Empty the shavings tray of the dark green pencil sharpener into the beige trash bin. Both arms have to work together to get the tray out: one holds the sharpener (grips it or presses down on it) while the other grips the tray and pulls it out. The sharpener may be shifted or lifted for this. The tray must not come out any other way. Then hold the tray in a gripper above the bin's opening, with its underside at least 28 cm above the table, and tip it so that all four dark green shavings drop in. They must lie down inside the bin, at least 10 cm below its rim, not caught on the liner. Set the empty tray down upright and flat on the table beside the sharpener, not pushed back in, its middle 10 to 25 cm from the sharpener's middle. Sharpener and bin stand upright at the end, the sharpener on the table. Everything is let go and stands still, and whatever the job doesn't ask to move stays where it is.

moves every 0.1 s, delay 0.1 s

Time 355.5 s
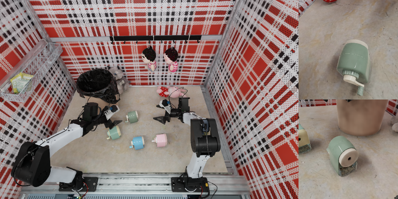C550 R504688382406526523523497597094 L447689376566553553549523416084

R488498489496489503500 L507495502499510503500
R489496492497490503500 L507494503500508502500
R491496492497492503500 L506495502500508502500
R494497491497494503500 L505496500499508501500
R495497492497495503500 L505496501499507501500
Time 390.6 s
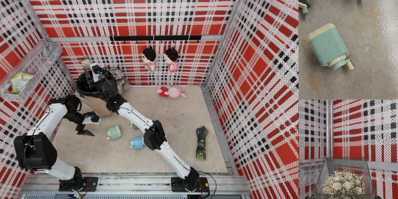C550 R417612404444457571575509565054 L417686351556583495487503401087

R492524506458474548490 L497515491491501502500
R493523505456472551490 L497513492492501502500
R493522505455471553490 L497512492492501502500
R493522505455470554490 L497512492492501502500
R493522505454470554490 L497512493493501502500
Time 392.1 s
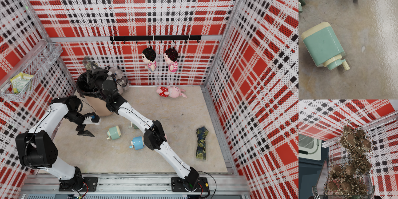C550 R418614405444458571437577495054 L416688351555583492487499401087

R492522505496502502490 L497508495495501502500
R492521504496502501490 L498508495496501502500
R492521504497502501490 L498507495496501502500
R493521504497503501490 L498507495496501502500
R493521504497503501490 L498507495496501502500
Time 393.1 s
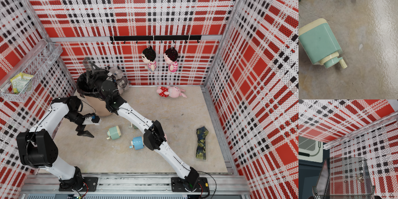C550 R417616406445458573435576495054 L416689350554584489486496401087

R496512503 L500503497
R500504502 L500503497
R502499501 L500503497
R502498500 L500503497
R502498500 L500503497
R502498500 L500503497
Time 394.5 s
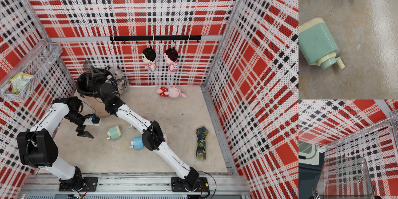C550 R416620407445461574443582502054 L416690349554583488486495401087

R502496500536528454490
R502496500539529450490
R502497500540531448490
R501497500541531447490
R501497500541531447490
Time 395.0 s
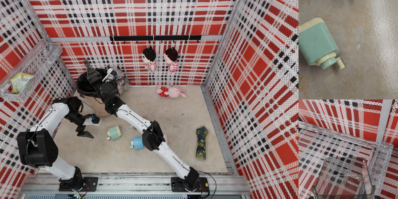C550 R416619406446461574504587549054 L416690349554583488486495401087

R508501500530522459490
R514506501519514471490
R527511502510507479490
R540494497509502487490
R551477496510500493490
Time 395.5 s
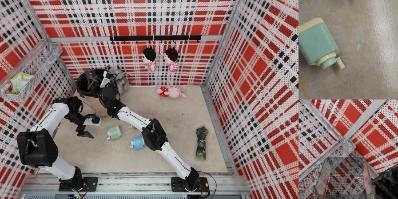C550 R417634406441473576546566560054 L416690349554583488486495401087

R553482501509501493490
R549489500508499493490
R544496497507498491490
R531490494506497494490
R532488494507497494490
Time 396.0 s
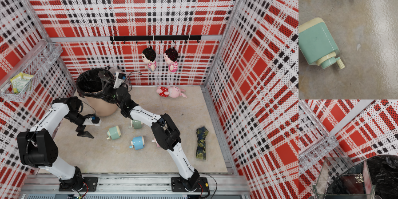C550 R434640409439481577556558559054 L416690349554583488486495401087

R535488493507497494490
R542495494506497491490
R535488496506498494490
R535488497506498494490
R535492494506497493490
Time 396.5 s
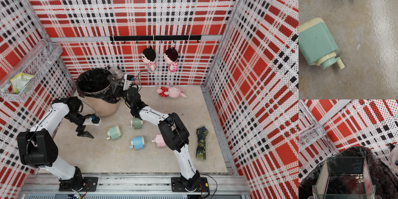C550 R447646411436487576561552560054 L416690349554583488486495401087

R540501494505497490490
R531494494506497493490
R532495497506497493490
R532498496506497492490
R537505495505496490490
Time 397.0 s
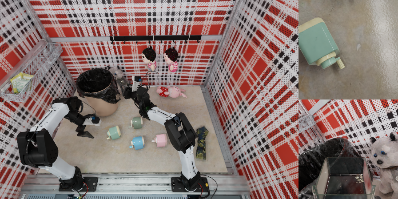C550 R458654411434496575565546561054 L416690349554583488486495401087

R529497496505497492490
R525501498505497491490
R521508498505497490490
R522519498503496487490
R520527501502496486490
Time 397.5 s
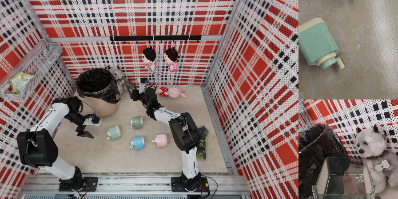C550 R468662412432503573569537562054 L416690349554583488486495401087

R520530505502497485490
R516536506502497484490
R510533503501497487490
R509542505499497486490
R512547506498498485490
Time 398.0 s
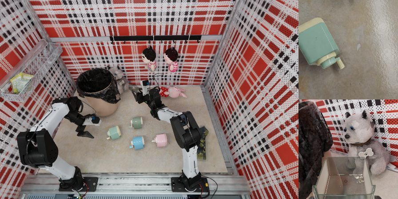C550 R473670415432511573573525564054 L416690349554583488486495401087

R515550509498498484490
R513540506498498488490
R513540506498498487490
R512539506499498487490
R514545508499497485490
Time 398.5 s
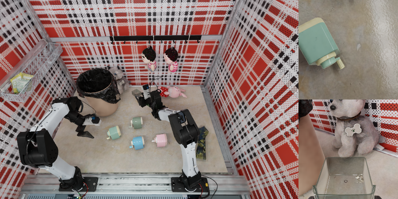C550 R477687418434524572575515564054 L416690349554583488486495401087

R512536507499498488490
R512535508500498488490
R511531509501498489490
R511532511502498489490
R510537510501498491490
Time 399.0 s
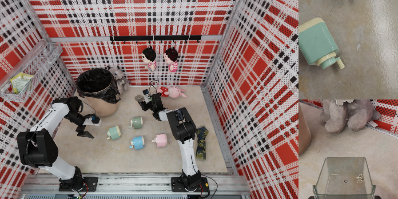C550 R480702419437534570576506565054 L416690349554583488486495401087

R509539508501499493490
R506533506502499496490
R504523506504499498490
R504512506505499500490
R504514504
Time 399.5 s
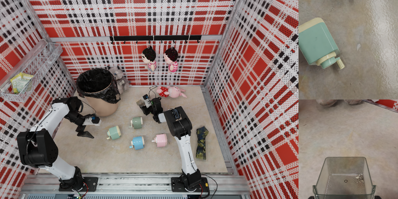C550 R481716421439538569575501566054 L416690349554583488486495401087

R505515503
R506516501
R506516500497500498525
R506516500497500498525
R507514500497500498516
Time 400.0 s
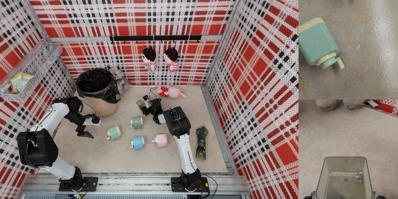C550 R481718421438535570575499566069 L416690349554583488486495401087

R506509501
R506504501
R506504501
R508502498
R511499495
R515489490
R519476486
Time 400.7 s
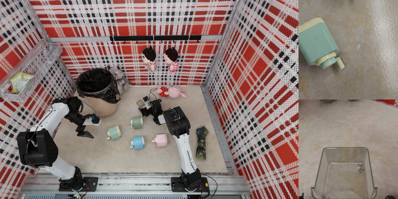C550 R482721420439538569575500566077 L416690349554583488486495401087

R519457486
R517442488
R516445487
R517460483
R516484482
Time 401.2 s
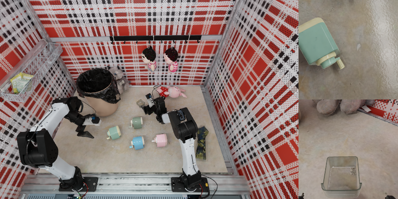C550 R488704416439535571576499565077 L416690349554583488486495401087

R514499484497498499500
R510501488497498499500
R507495491
R505489495
R504487496
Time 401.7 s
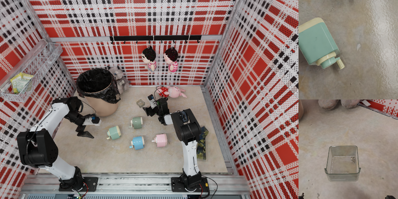C550 R491708412440540569576501565077 L416690349554583488486495401087

R504487496
R504487496
R504487496
R504487496
R504487496
R503488498
R502493499
hold
